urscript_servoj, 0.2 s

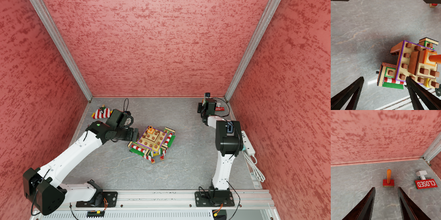R joints -2 120 74 20 3 2, 582 -326 98, 89 -7 -44, -8 -100 0, 47. L joints -30 76 69 -54 -1 -20, 280 144 189, 43 -24 -87, -21 -96 16, 89. Camera -122 -36 893, 63 -1 -77, -1 -100 1
servoj([-0.0303, 2.0957, 1.2926, 0.3469, 0.0454, 0.0302]) # right
rq_move(125) # right
servoj([-0.5297, 1.3200, 1.1958, -0.9346, -0.0105, -0.3515]) # left
rq_move(9) # left

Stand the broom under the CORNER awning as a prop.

servoj([-0.0309, 2.1086, 1.3032, 0.3690, 0.0588, 0.0418]) # right
servoj([-0.5258, 1.3161, 1.1984, -0.9284, 0.0038, -0.3450]) # left
rq_move(8) # left
